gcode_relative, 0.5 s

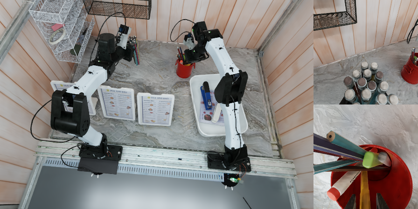R 500 -93 123, 21 26 -94, 44 -89 -15, 26. L 459 196 260, 85 -41 -32, -43 -90 1, 31. Camera -188 38 921, 46 2 -89, 8 -100 2

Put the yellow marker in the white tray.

T1 G91 G1 X-0.1 Y0.3 Z-0.5 A0.0 B0.0 C0.0 S20.3
T2 G91 G1 X-0.1 Y0.0 Z-0.3 A0.0 B0.2 C0.0 S0.0
